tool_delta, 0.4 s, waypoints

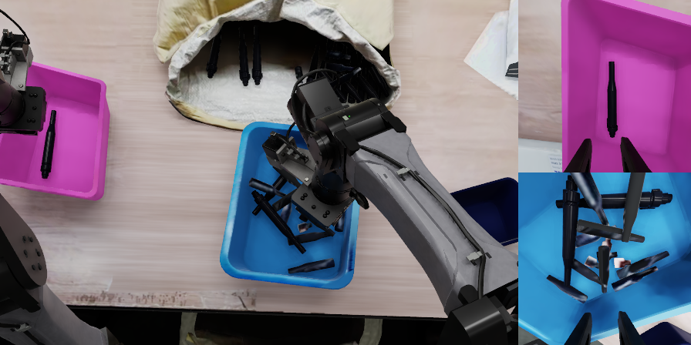R 100 708 229, 0 100 -1, 65 1 76, 26. L -378 698 368, -14 96 23, 99 14 2, 29. Camera 812, 0 93 37, 100 0 0

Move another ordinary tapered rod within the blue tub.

R511502517511499499501 L500500500500500500501
